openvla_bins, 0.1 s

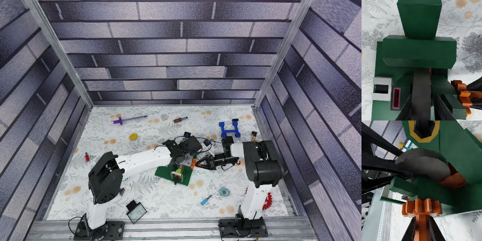R 90 223 892, -94 26 23, 23 -5 97, 19. L 13 181 877, 10 20 97, 96 23 -15, 28. Camera 903, 0 -63 -78

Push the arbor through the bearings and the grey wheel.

128 128 128 127 128 128 0 128 128 128 128 128 128 75
